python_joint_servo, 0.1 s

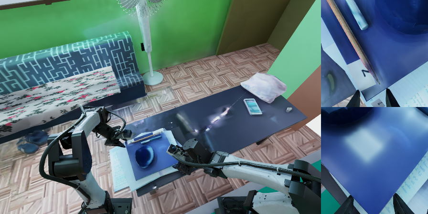R joints 52 84 40 -8 -8 -9, 199 -10 60, 26 57 -78, 90 -43 -1, 52. L joints 7 107 74 -69 31 110, 299 261 68, -11 -52 -85, -99 17 3, 32. Camera -40 50 802, 62 2 -79, -1 -100 -3
right.servo_j([0.914, 1.458, 0.694, -0.142, -0.134, -0.150])
right.gripper.move(0.052)
left.servo_j([0.129, 1.866, 1.289, -1.208, 0.533, 1.921])
left.gripper.move(0.032)

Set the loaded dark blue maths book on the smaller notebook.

right.servo_j([0.921, 1.478, 0.658, 0.007, -0.110, -0.153])
right.gripper.move(0.047)
left.servo_j([0.128, 1.906, 1.216, -1.192, 0.645, 1.936])
left.gripper.move(0.028)
